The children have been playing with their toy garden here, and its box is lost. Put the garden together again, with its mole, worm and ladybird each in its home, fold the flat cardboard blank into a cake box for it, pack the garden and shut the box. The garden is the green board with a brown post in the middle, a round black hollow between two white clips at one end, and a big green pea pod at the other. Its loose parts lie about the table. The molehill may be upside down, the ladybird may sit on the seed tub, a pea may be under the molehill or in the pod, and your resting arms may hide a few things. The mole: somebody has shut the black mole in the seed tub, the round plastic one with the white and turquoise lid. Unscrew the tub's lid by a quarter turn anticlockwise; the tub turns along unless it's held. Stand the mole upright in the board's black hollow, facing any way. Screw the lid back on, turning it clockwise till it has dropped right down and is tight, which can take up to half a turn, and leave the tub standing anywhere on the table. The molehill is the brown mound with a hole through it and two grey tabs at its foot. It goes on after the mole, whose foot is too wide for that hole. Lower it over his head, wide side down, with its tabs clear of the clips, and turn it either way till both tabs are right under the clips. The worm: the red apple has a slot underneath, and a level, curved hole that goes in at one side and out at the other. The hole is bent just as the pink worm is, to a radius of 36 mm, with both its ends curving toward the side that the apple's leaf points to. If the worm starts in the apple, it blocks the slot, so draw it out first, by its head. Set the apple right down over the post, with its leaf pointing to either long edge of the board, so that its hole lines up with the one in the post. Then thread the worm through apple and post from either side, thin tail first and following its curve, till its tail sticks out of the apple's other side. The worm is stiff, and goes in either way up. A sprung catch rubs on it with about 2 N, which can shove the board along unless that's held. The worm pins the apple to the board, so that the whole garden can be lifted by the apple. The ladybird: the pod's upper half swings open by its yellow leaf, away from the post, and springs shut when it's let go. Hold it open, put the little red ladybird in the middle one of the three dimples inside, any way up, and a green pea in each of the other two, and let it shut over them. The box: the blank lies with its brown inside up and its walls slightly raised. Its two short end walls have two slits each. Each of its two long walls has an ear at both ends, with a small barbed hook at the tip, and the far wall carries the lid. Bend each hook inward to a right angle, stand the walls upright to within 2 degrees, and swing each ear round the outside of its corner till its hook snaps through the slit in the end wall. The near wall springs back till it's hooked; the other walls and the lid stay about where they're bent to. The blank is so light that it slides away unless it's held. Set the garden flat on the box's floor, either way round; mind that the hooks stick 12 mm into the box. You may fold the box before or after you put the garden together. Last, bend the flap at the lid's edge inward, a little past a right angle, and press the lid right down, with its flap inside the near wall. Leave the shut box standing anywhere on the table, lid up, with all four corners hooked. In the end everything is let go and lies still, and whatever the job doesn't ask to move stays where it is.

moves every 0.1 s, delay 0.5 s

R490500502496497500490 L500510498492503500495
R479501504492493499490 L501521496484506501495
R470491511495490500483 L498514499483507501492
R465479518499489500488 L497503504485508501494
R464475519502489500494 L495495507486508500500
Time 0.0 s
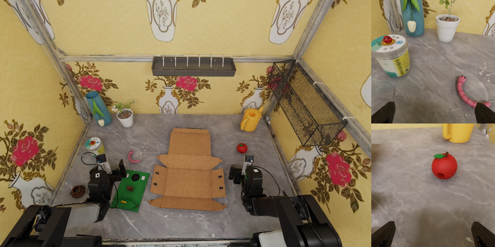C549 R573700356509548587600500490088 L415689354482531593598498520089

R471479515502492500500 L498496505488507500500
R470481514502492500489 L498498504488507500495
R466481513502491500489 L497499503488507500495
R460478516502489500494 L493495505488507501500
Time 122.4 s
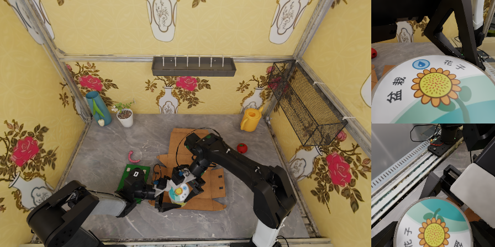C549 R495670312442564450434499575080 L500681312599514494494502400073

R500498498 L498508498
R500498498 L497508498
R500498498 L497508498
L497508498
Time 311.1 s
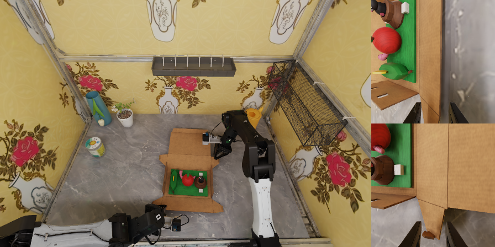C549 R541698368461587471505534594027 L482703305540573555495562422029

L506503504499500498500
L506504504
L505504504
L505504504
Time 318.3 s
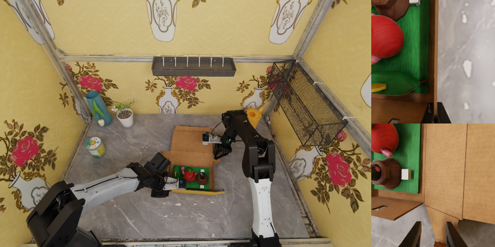C549 R541698368461587471505534594027 L486699324540591513493517402002

L495498491
L495498491
L495498491
L495499491
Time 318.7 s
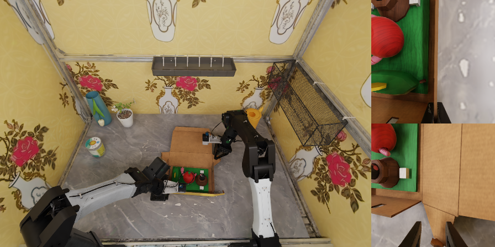C549 R541698368461587471505534594027 L486699323540590516494520402002

L496498492
L497498496
L498498499
L499498501
L499498502
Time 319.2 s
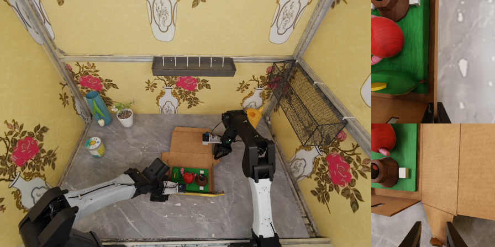C549 R541698368461587471505534594027 L486699322539591516494520402002

L499499503
L500499503
L500499503
L500499503
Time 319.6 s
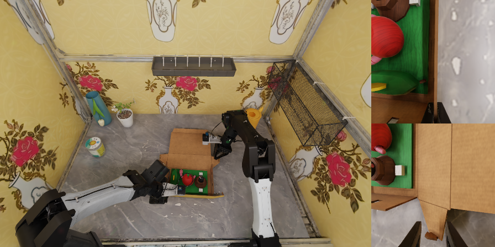C549 R541698368461587471505534594027 L485699320539591515495518402002

L500499503
L500499503
L500499503
R499506501 L500499502
R498512502 L500499502
R498516502501500500500
R498518501
R498519499
R499513500
R499514499
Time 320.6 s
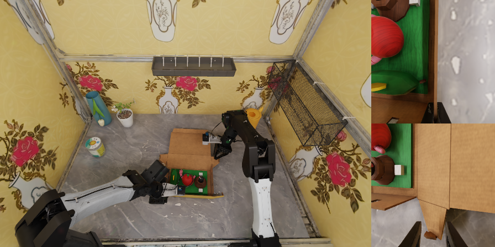C549 R541699369461588472505533594027 L485699320538591515494519402002

R499515497
R498514496
R499513495
R499512496
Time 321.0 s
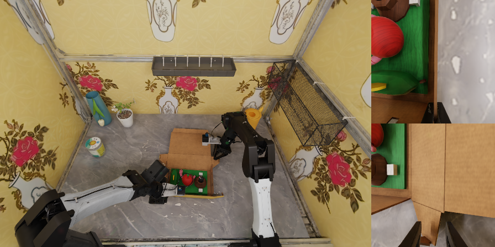C549 R541702370461588473505531595027 L485699320538591516494519402002

R499511496497500500500
R499509496
R499508496
R499507497
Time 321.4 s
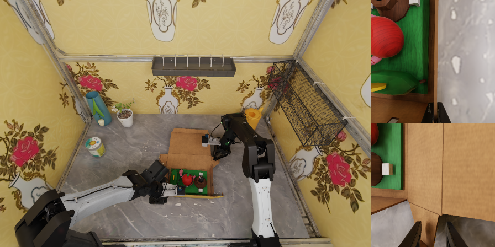C549 R541704370461588473505531595027 L485699320538591516494519402002

R499507497
R499507497
R499506497
R499504497
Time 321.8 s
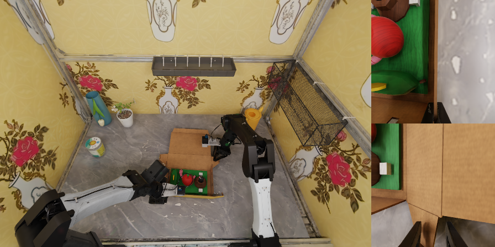C549 R541705369461588473505531595027 L485699320538591516494519402002

R499502498
R499502498
R499502499
R499502499
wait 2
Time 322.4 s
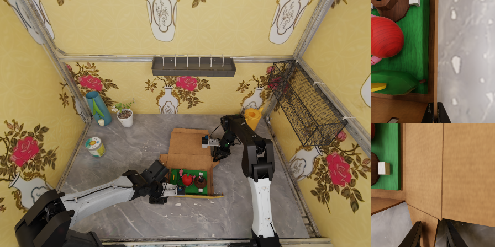C549 R541706369461587472505533594027 L485699320538591516494519402002

hold
R499498498500500500495
R498495496500501500495
R498490493500500500489
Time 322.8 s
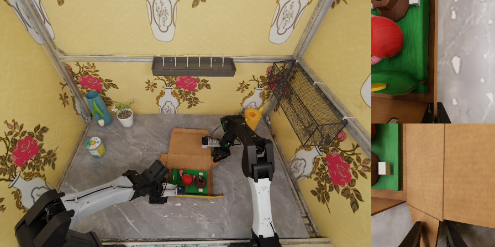C549 R541706369461587471505533594027 L485699320538591516494519402002

R498484492501500500491
R498477491503500500490
R498474488503500500490
R498474485502499500491
R497476483502499500493
R497478484501499500493
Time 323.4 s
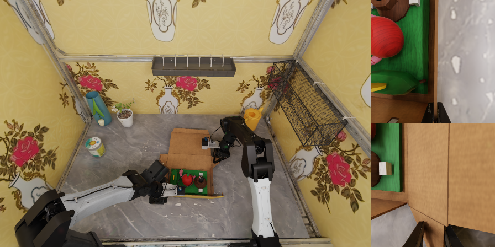C549 R541707367461587469506535593021 L485699320538591516494519402002

R497480484501498500495
R497484489500498500490 L501500502
R498486492501498500492 L501500502
R497490503510499500495 L501500502
